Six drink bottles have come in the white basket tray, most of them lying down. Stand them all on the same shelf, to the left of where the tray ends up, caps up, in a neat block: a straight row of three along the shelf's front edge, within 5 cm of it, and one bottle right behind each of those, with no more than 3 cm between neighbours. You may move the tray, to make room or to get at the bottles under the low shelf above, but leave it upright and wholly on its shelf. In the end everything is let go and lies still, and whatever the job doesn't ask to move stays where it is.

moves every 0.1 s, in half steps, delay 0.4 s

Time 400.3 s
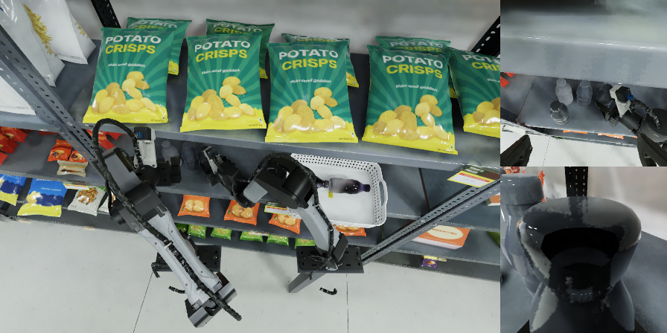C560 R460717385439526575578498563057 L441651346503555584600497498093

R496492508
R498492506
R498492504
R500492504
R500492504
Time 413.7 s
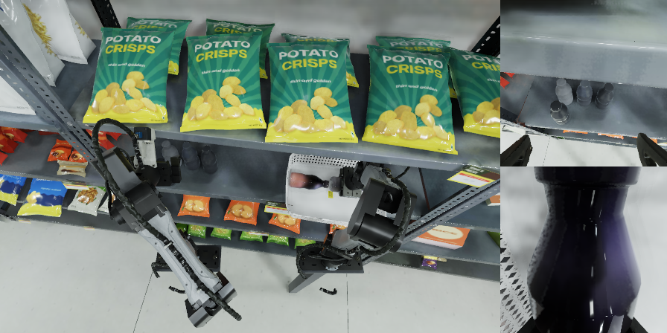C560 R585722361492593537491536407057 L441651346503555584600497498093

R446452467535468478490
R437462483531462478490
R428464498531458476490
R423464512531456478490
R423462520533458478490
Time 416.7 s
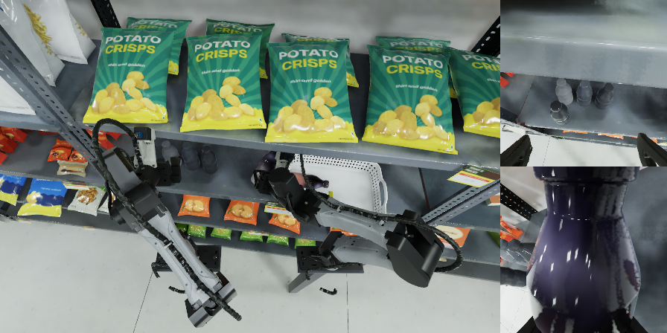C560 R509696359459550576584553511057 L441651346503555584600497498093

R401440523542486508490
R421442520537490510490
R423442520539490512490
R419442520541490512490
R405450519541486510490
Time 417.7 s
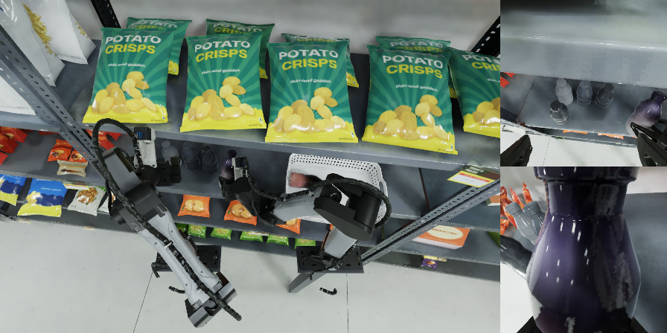C560 R479704360448541575585532542057 L441651346503555584600497498093

R429456516535490514490
R425456520537490514490
R411464523539486514490
R429464516533488512490
R435468517533488512490
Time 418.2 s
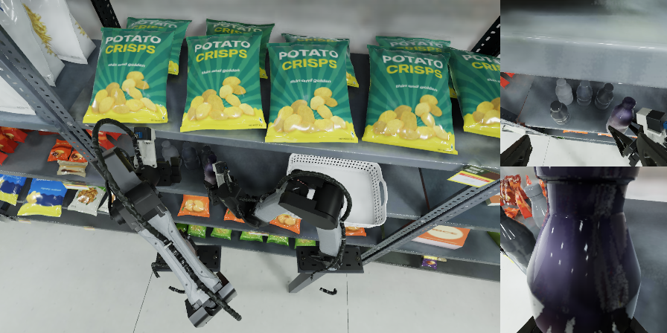C560 R466710361443535574582521553057 L441651346503555584600497498093

R431468521535486514490
R423472524535484516490
R433474519533484514490
R451470516527488515490
R461462518525490517490
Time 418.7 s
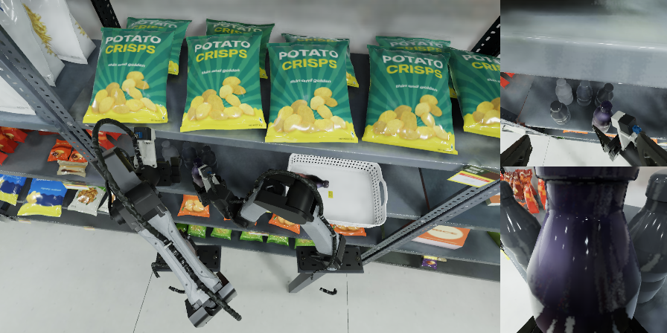C560 R454716364439528574579509561057 L441651346503555584600497498093

R471470515521492517490
R477474513517494515490
R483478513515494513490
R485484513513496511490
R487488513510496509490
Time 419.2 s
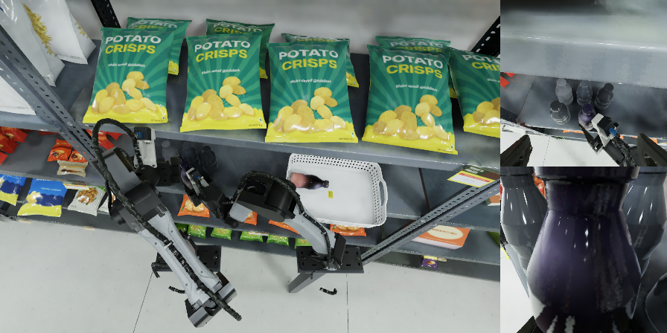C560 R444721367434520572574501567057 L441651346503555584600497498093

R489492513508496508490
R493498512508496506490
R495498510506496506490
R498498508506496506490
R502498506504496504490
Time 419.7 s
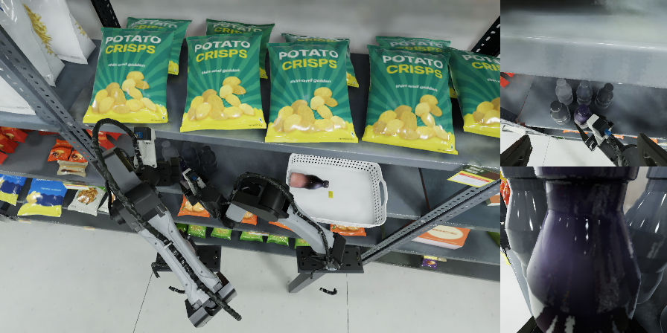C560 R440721368432514572573499568057 L441651346503555584600497498093

R502498506502496504490
R502498506
R502498506
R502498506
R504498504
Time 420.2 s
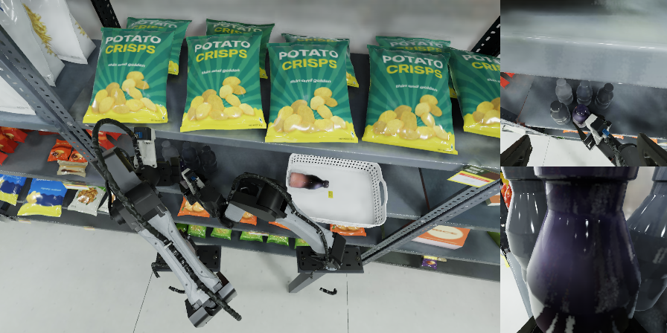C560 R439721369432512572572499569057 L441651346503555584600497498093

R504498504
hold
hold
hold
hold
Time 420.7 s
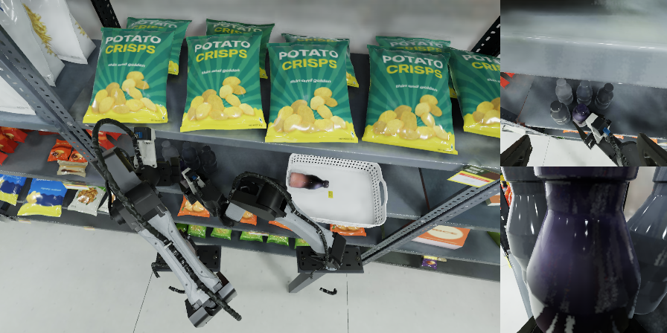C560 R439721369430511571571500571057 L441651346503555584600497498093

R502500500502502500515
R502500500502502500515
R502500500502502500513
R502506500
R502510500
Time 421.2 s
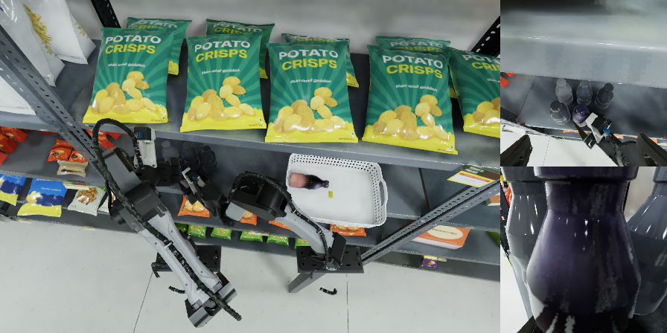C560 R439721369430511570571500571058 L441651346503555584600497498093

R502510498
R517504481
R532498466
R550482453496500500500
R551448447496502508500
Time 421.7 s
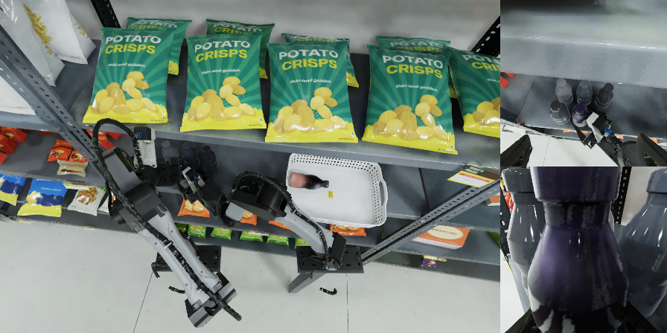C560 R439720369430508571571500570071 L441651346503555584600497498093

R544436452497502512500
R551418469487510525500
R562406489478520533500
R572404502470526540500
R573410510466530540500
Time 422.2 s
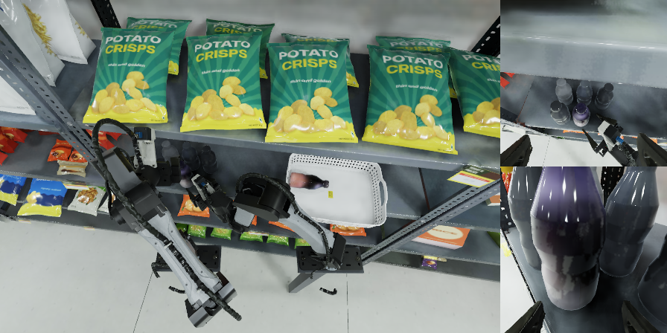C560 R449724363432516572572496569071 L441651346503555584600497498093

R553442509471522529500
R559462511469522526500
R569470513467524524500
R559476509473520519500
R563464511471522525500
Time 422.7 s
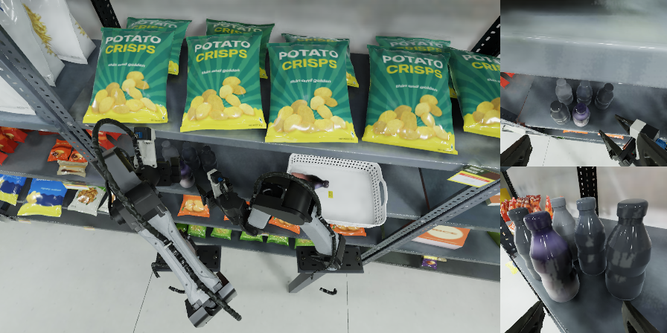C560 R462710360438514577578516560071 L441651346503555584600497498093

R567466511469524528500
R560478507473520521500
R566472507471522523500
R572478504469524524500
R564486503473520519500
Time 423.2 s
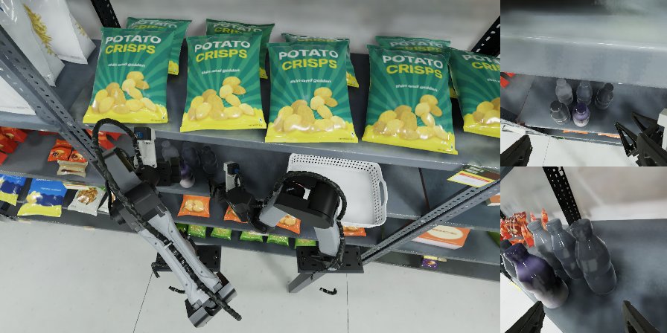C560 R473704362446519582582535545071 L441651346503555584600497498093

R570482504473522521500
R576490502469524524500
R566496499473520517500
R572490498473522521500
R578496496469524524500
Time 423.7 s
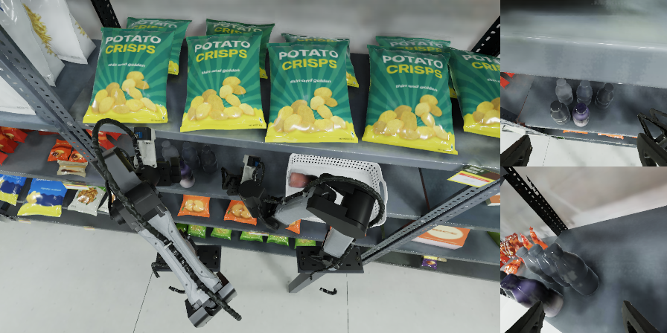C560 R485697364455523586580553528071 L441651346503555584600497498093

R568502495473520517500
R572500492473520521500
R576506490469522524500
R564510491473518517500
R565506487471520521500
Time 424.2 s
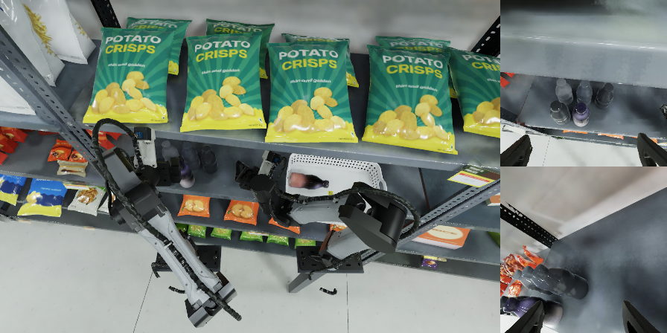C560 R499693366464529589574567509071 L441651346503555584600497498093

R569512482467520524500
R585512482465524528500
R591510477464528532500
R587522472462528532500
R582536466457526530500
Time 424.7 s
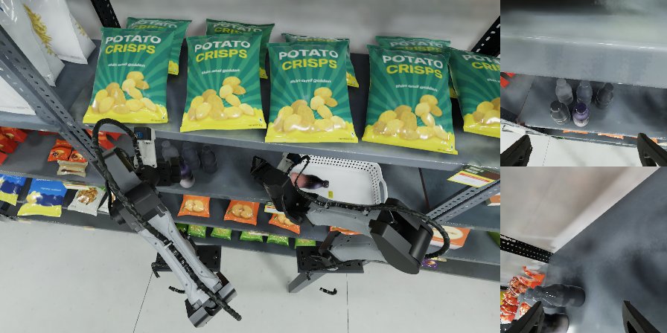C560 R511690366472535589563577490071 L441651346503555584600497498093

R578542464457526530500
R572546462457526530500
R564552461456526532500
R560558459456528532500
R552564459456526532500
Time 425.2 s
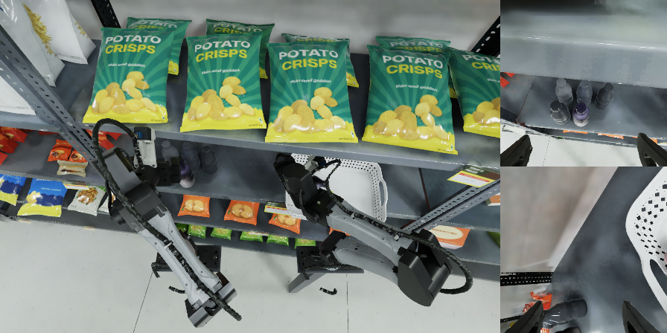C560 R529689365482545588541584465071 L441651346503555584600497498093

R546566460456526532500
R538570462455524530500
R528568465459520528500
R516558469465514524500
R509552478469510520500
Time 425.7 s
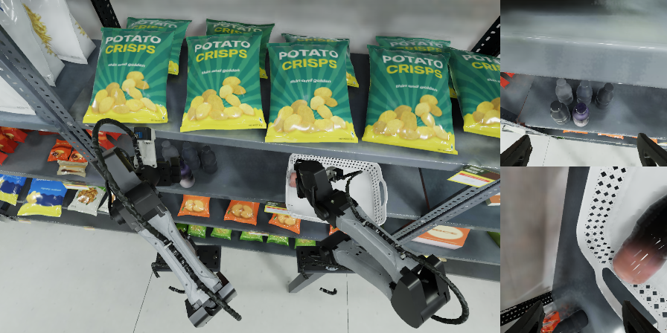C560 R543697362490560579516579441071 L441651346503555584600497498093

R503540486473506515500
R499532490477504513500
R498520494483502511500
R496508498487502511500
R496500504491502510500
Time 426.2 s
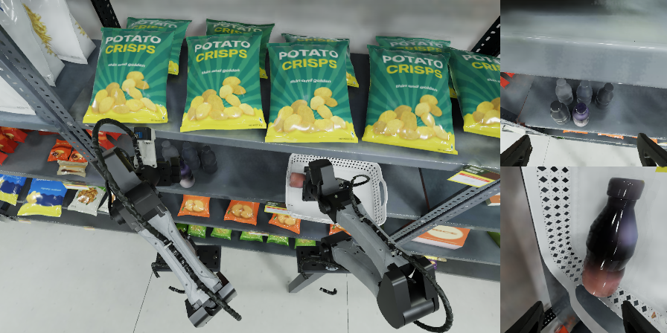C560 R550706360492573567496567426071 L441651346503555584600497498093

R496498506491502510500
R494494506493502510500
R492488506499500510500
R490482504500498508500
R492482502502500506500
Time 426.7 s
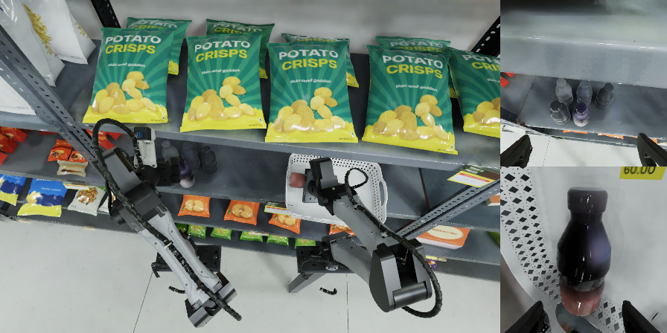C560 R551714359492582557492556418071 L441651346503555584600497498093

R492482502
R494482502
R494484500
R496490498
R498498494
